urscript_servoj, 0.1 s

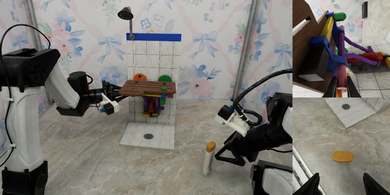R joints -24 24 29 -76 -42 -64, 120 -231 121, 47 53 -70, 75 -66 0, 73. L joints -10 105 46 65 69 94, 368 81 208, 19 -98 5, 16 -2 -99, 16. Camera -317 18 484, 92 -2 -40, -2 -100 1
servoj([-0.4191, 0.4184, 0.5077, -1.3340, -0.7407, -1.1209]) # right
rq_move(52) # right
servoj([-0.1768, 1.8370, 0.8086, 1.1354, 1.1983, 1.6330]) # left
rq_move(211) # left

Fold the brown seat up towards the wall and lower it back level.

rq_move(50) # right
servoj([-0.1784, 1.7665, 0.8415, 1.0798, 1.2027, 1.6170]) # left
rq_move(216) # left
